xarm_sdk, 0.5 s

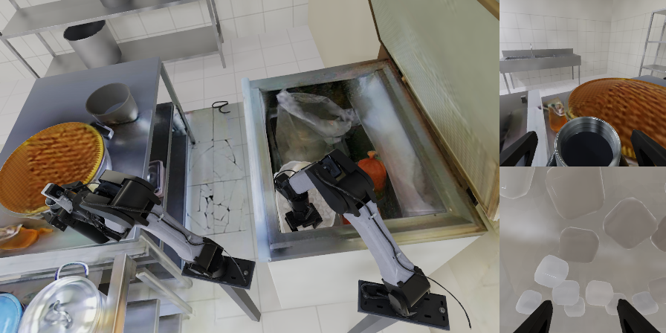R 222 19 28, -17 -13 -98, 55 -83 1, 64. L 64 744 343, 13 99 6, 99 -13 0, 92. Camera -203 -19 1044, 53 24 -81, 21 -97 -14
right.set_servo_cartesian([222.3, 18.7, 27.8, 179.3, 12.3, 33.5])
right.set_gripper_position(595)
left.set_servo_cartesian([64.1, 744.4, 342.8, 2.4, -86.5, -99.7])
left.set_gripper_position(850)

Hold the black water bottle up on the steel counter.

right.set_servo_cartesian([226.6, 25.0, 8.8, 179.8, 10.4, 33.6])
right.set_gripper_position(216)
left.set_servo_cartesian([65.1, 741.3, 346.4, -0.3, -86.0, -97.6])
left.set_gripper_position(462)
